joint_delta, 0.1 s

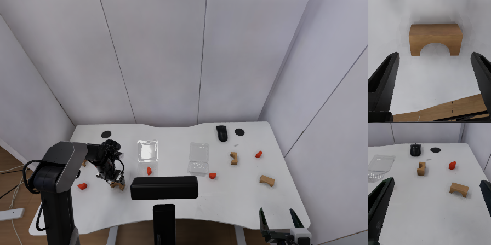R joints -1 0 -2 -1 0 0, 130 -335 241, 100 -2 -9, -2 -100 -2, 92. L joints -8 117 -66 32 1 6, 318 284 60, 0 0 -100, -25 -97 0, 75. Camera -46 -36 891, 66 0 -75, 0 -100 0

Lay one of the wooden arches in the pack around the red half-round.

L503498504495500500501
